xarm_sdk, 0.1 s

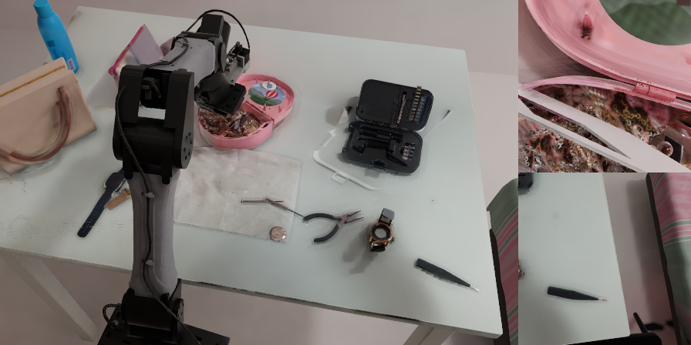R 269 -275 300, 45 0 -89, -2 -100 -1, 92. L 487 286 52, 33 -6 -94, -18 -98 0, 15. Camera -188 -3 843, 55 18 -81, 30 -95 -1
right.set_servo_cartesian([268.7, -274.6, 299.8, -179.2, -27.0, -1.4])
right.set_gripper_position(850)
left.set_servo_cartesian([486.5, 285.6, 52.3, 179.9, -19.4, -10.2])
left.set_gripper_position(139)

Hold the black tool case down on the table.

right.set_servo_cartesian([318.7, -259.9, 275.9, -169.7, -27.9, -5.2])
left.set_servo_cartesian([484.9, 280.8, 71.5, 179.9, -19.7, -10.1])
left.set_gripper_position(175)
